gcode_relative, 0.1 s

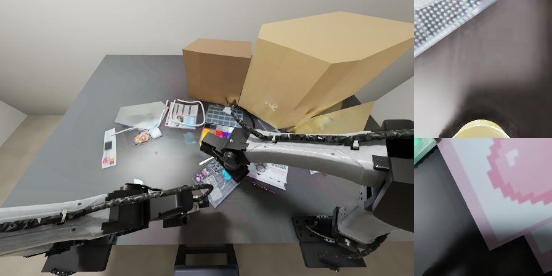R 210 -102 17, 11 -13 -99, -76 -64 0, 83. L 69 70 17, 4 -37 -93, -99 -12 0, 58. Camera 51 3 541, 50 -1 -87, -1 -100 1

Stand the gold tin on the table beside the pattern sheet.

T1 G91 G1 X-0.2 Y-1.0 Z-0.9 A-0.1 B0.1 C0.0 S82.4
T2 G91 G1 X0.0 Y0.0 Z0.0 A0.0 B0.0 C0.0 S51.3
